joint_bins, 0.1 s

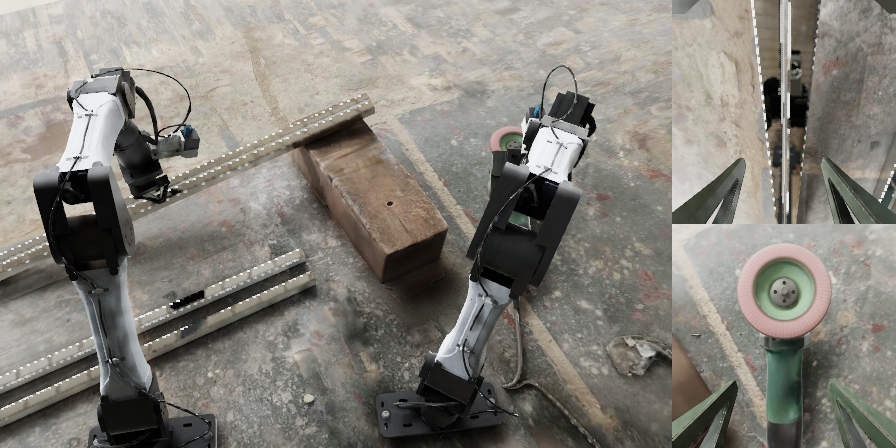R joints -35 105 82 -41 -10 -21, 378 -459 122, 45 -10 -89, -21 -98 0, 92. L joints 3 127 118 -75 6 73, 456 234 112, 10 -10 -99, -94 -34 -6, 79. Camera -280 -25 963, 58 -7 -81, -12 -99 0

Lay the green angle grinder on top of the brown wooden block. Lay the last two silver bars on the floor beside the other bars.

128 130 121 137 128 128 255 128 128 126 130 128 128 228
